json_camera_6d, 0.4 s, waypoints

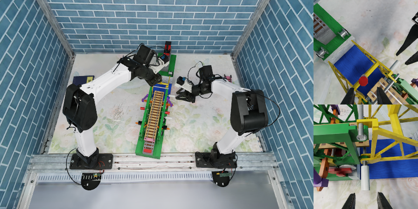R 118 -48 928, -78 20 60, 20 -82 53, 30. L 7 -133 870, 50 8 86, 57 72 -40, 31. Camera 890, 2 -49 -87
{"right": {"position": [0.118, -0.048, 0.928], "rotation": [-0.596, -0.536, -0.597, 0.205, -0.821, 0.533], "gripper": 0.030}, "left": {"position": [0.007, -0.133, 0.870], "rotation": [0.652, -0.688, -0.317, 0.568, 0.721, -0.396], "gripper": 0.031}}

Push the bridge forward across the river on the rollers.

{"right": {"position": [0.126, -0.059, 0.906], "rotation": [-0.570, -0.509, -0.645, 0.185, -0.845, 0.502], "gripper": 0.031}, "left": {"position": [-0.002, -0.142, 0.846], "rotation": [0.638, -0.692, -0.339, 0.575, 0.720, -0.388], "gripper": 0.031}}
